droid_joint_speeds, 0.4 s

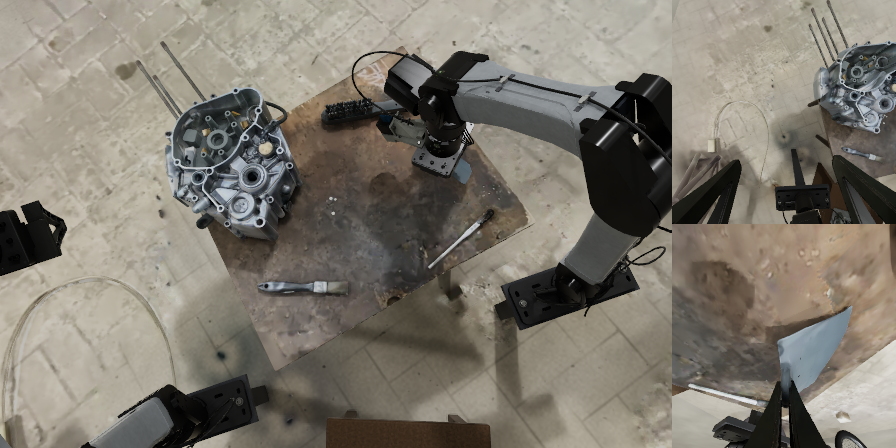R joints 26 102 69 -60 0 -17, 269 -206 54, -5 -3 -100, 69 -73 -1, 8. L joints 12 78 97 -84 6 12, 277 382 299, 43 -1 -90, -2 -100 0, 92. Camera -3 -3 843, 28 1 -96, -31 -94 -10

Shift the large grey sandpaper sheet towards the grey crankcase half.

[-0.01, -0.01, -0.01, 0.00, -0.01, 0.00, 1.00, 0.00, 0.00, 0.00, 0.00, 0.00, 0.00, 0.00]
